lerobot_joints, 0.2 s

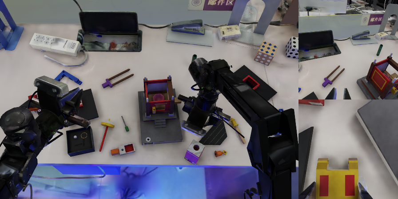R joints 20 127 103 -71 -7 -133, 373 -154 33, -16 8 -98, 48 88 0, 43. L joints -12 59 40 8 14 0, 357 185 258, 87 -44 -23, -43 -90 8, 11. Camera 0 -2 862, 48 1 -88, -1 -100 -1
{"right_j1.pos": 20.3, "right_j2.pos": 127.3, "right_j3.pos": 102.7, "right_j4.pos": -71.5, "right_j5.pos": -7.2, "right_j6.pos": -132.8, "right_grip.pos": 49, "left_j1.pos": -11.8, "left_j2.pos": 59.5, "left_j3.pos": 40.1, "left_j4.pos": 7.7, "left_j5.pos": 14.3, "left_j6.pos": -0.3, "left_grip.pos": 13}

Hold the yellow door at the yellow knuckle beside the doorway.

{"right_j1.pos": 20.1, "right_j2.pos": 125.8, "right_j3.pos": 105.2, "right_j4.pos": -75.3, "right_j5.pos": -7.3, "right_j6.pos": -132.7, "right_grip.pos": 36, "left_j1.pos": -15.3, "left_j2.pos": 62.7, "left_j3.pos": 37.3, "left_j4.pos": 19.5, "left_j5.pos": 15.8, "left_j6.pos": -2.2, "left_grip.pos": 17}
